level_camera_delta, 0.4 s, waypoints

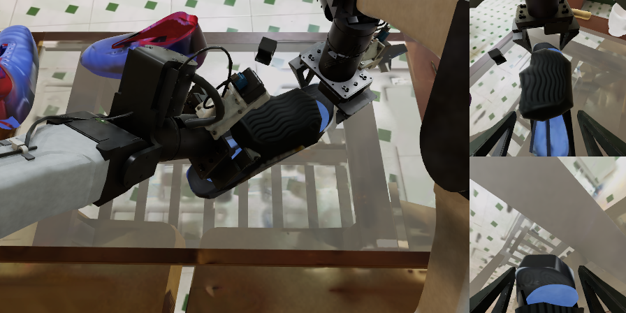R 152 524 346, -2 100 -3, 60 -1 -80, 92. L -2 468 249, 61 69 39, 51 4 -86, 91. Camera 539, -1 91 41, 100 1 0

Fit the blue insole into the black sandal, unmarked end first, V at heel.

R516470516501500499501 L473500475492500507501
